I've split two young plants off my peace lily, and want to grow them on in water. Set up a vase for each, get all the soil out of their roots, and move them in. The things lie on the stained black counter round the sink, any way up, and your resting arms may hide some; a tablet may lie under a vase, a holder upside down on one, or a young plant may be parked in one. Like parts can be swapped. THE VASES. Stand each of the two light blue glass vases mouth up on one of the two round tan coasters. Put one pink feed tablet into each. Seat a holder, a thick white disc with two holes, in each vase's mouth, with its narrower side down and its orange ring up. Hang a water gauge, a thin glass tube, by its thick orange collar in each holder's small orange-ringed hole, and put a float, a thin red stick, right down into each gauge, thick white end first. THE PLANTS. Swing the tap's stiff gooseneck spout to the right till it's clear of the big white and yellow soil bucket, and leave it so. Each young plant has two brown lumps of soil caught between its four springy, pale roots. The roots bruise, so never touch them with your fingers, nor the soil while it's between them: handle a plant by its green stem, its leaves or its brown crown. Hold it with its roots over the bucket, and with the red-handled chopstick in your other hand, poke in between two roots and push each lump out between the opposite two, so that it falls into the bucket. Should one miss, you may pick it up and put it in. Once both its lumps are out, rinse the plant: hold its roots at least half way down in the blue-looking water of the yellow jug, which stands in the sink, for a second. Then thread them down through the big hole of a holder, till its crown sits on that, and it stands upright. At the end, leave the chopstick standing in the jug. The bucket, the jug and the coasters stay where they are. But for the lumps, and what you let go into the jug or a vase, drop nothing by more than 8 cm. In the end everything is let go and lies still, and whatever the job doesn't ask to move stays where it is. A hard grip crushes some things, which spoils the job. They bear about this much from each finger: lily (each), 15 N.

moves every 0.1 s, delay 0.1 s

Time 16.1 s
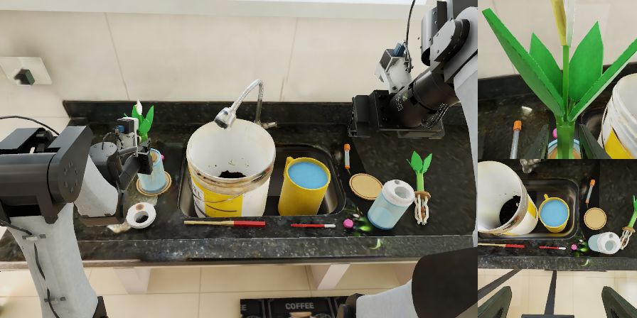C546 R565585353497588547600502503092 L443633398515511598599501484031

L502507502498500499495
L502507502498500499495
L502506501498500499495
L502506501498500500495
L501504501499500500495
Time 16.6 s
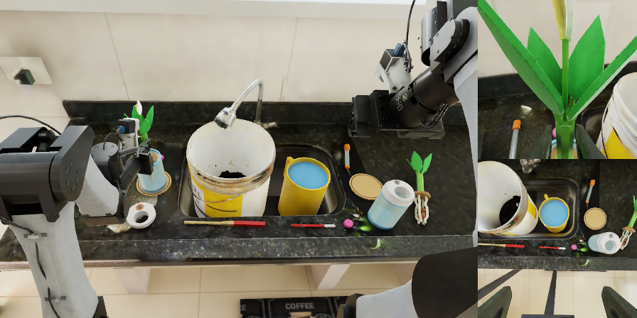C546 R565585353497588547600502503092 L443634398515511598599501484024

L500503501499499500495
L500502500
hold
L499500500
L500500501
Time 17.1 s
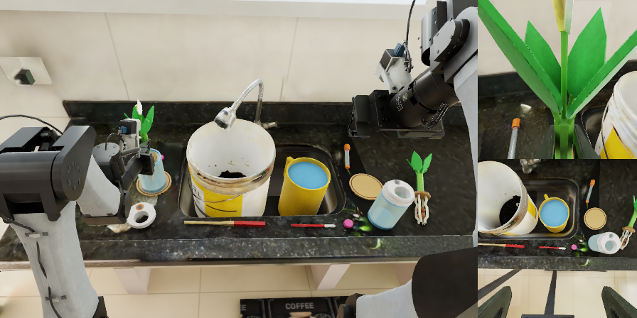C546 R565585353497588547600502503092 L443635398515512598599501485018

hold
hold
L500501500500500500495
L500501500500501499495
hold
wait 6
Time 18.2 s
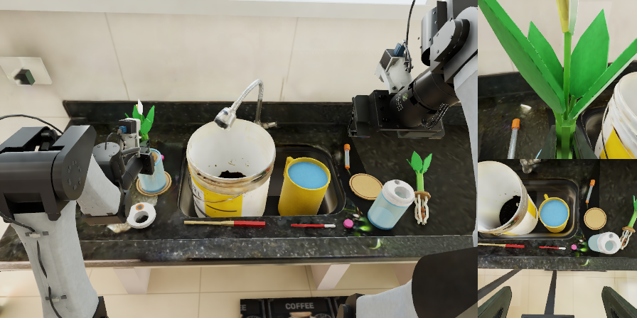C546 R565585353497588547600502503092 L443635399515512598599501485016

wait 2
L501484498501500500500
L501467496502500500500
L501450495504500500500
L500434494509500500500
L500427494512500500500
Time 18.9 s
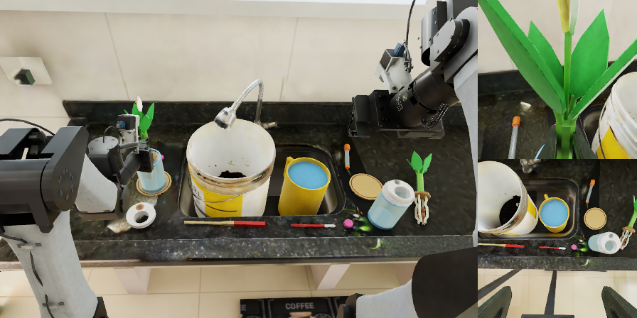C546 R565585353497588547600502503092 L443631398515516598599499485016

L500427494511500499500
L494431492507501501500
L488432489505502503500
L477445486499504507500
L472460484494506510500
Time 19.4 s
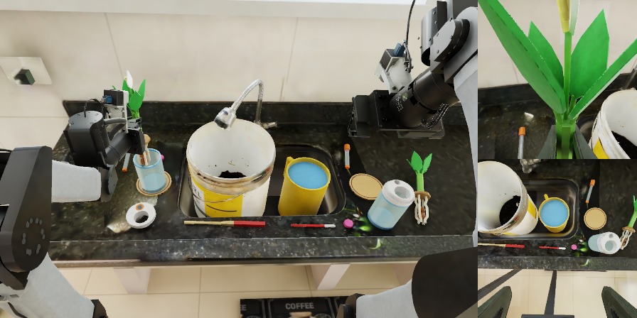C546 R565585353497588547600502503092 L441613395516517597599498484016

L470473483491509513500
L472477483491511515500
L474480485491513517500
L476481488492514517500
L478487494493514518500
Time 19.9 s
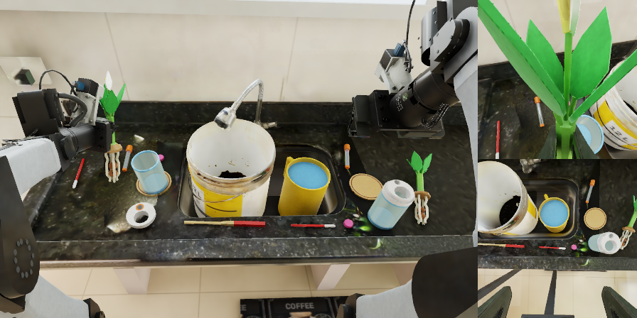C546 R565585353497588547600502503092 L428614387522546586597499476016

L479501499491514517500
L479515503488514517500
L477519506487513517500
L474516511487513517500
L470515514487512518500
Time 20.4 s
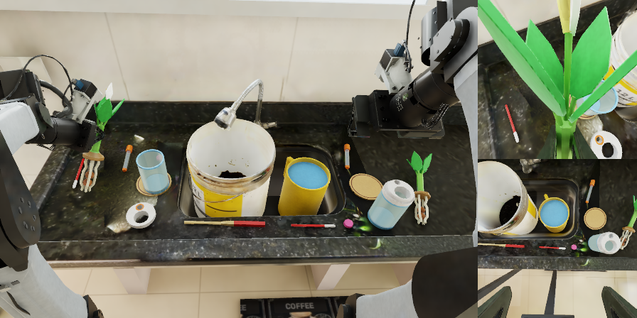C546 R565585353497588547600502503092 L421622386527569567592502460016

L467516515487512518500
L466519513486511518500
L467523508485511518500
L467525504484511518500
L471528495484510517500
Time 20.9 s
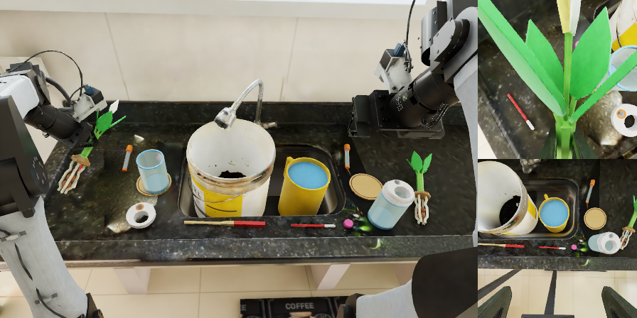C546 R565585353497588547600502503092 L411634391524588541584502446016

L475530488485510516500
L481524486488509513500
L485523482490508512500
L489523477490507511500
L492529471488507510500
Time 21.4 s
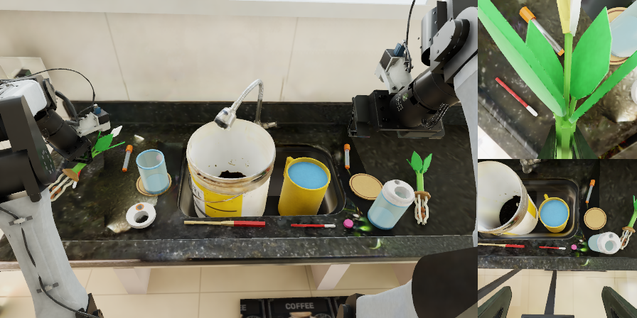C546 R565585353497588547600502503092 L405647386515596521578501438016

L494523475490506508500
L495524476491505508500
L496527476492505507500
L497529472490505506500
L497521478492505506500
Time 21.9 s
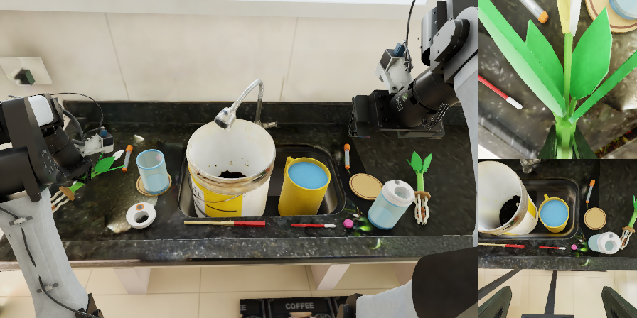C546 R565585353497588547600502503092 L404658377509599509575499434016

L497519486495504505500
L497519490497503504500
L498520490497502502500
L500518490496502502500
L500514491497502502500
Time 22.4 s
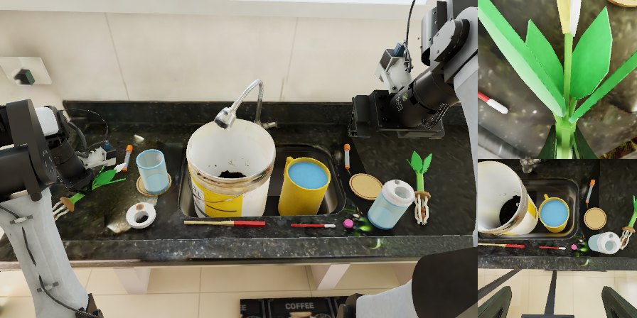C546 R565585353497588547600502503092 L403666374506600505574499432016

L499510492497502502500
L499509492498502502500
L499510493498502502500
L500512493497502501500
L500511493497502501500
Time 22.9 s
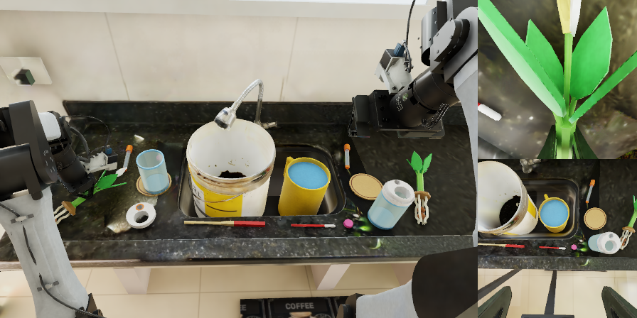C546 R565585353497588547600502503092 L403669374506600505573499432016

L500508493498502501500
L499504494
L500504494
L500503494
L500503494498502502500
L500503494498502502500
L500503494
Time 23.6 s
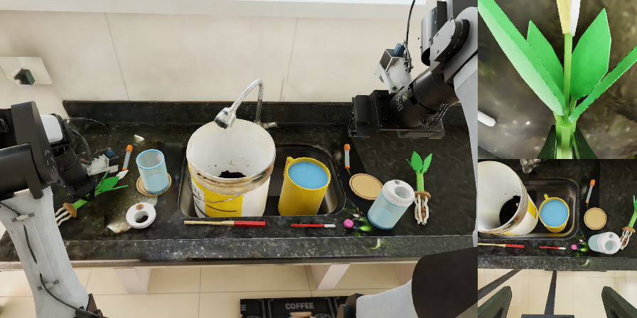C546 R565585353497588547600502503092 L403671374506600504573499432016

L499502494
L500501495
L499500496
L499499497
L499499497
L499499498
L499499498
L499499498
L499499498
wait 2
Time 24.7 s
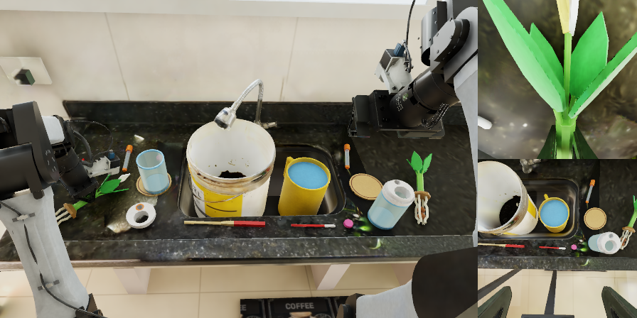C546 R565585353497588547600502503092 L403672373505600503572499430016

L499499500500500500521
L499499500500500500521
L500497504502500499510
L501497507503500498500
L501497507503500498500
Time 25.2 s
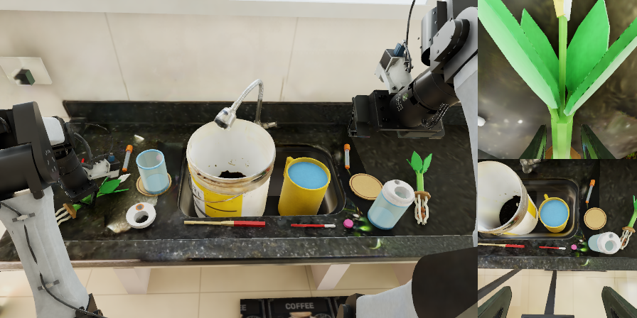C546 R565585353497588547600502503092 L403672371503600500572498430036

L501497506503500498500
L501497506503500498500
L501497506
L500497505
L500497505
L499497504
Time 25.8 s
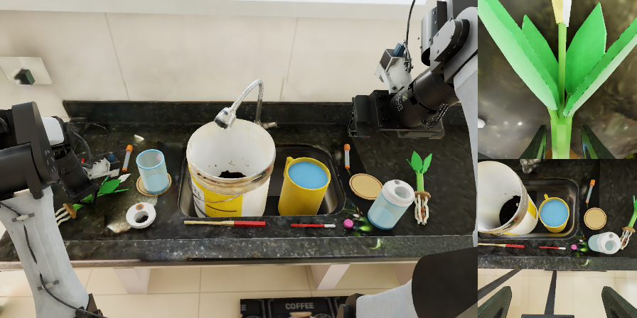C546 R565585353497588547600502503092 L403672372505600502572497431036

L499498503
hold
hold
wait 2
L499488499
L499475499
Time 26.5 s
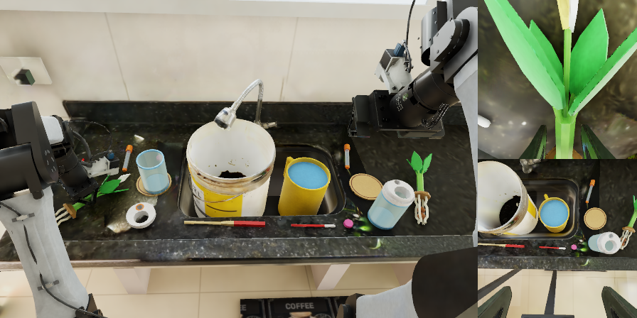C546 R565585353497588547600502503092 L403671372505600502572498430036

L499465502501499501500
L499457507503498502500
L502455514505495503500
L507459518505493503500
L511464521504490502500
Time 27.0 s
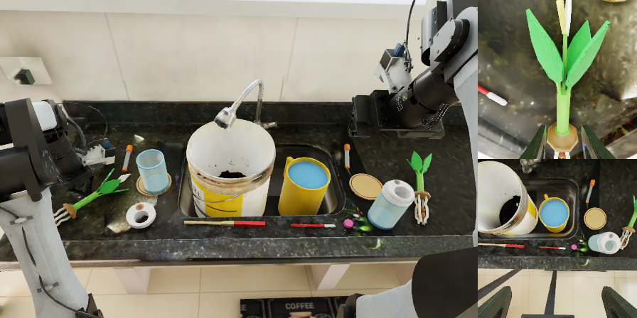C546 R565585353497588547600502503092 L403660373506600502573497432036

L516466523503489502500
L517468525504488502500
L517473525503487502500
L519479524502485501500
L520485525501484501500
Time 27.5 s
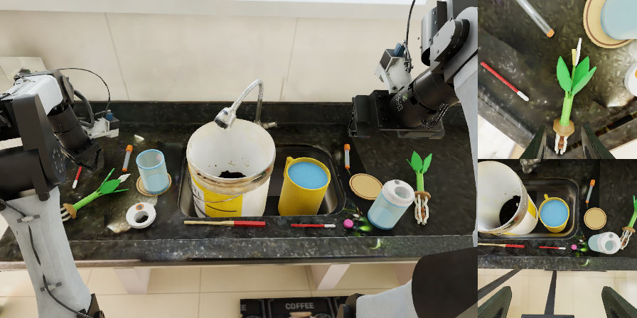C546 R565585353497588547600502503092 L409645383503600509580503440036

L521496524500483500500
L522503524499483499500
L523507524499482499500
L524509526499482499500
L525513525499481499505
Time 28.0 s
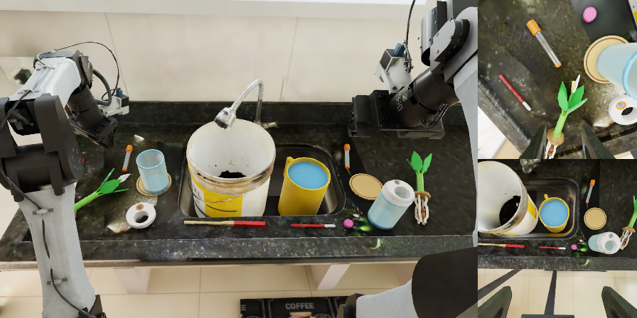C546 R565585353497588547600502503092 L417638395503599515589504455036

L525516525499481499505
L524521523499481499500
L523524522499482499500
L523528520499483499500
L522531521500483500500
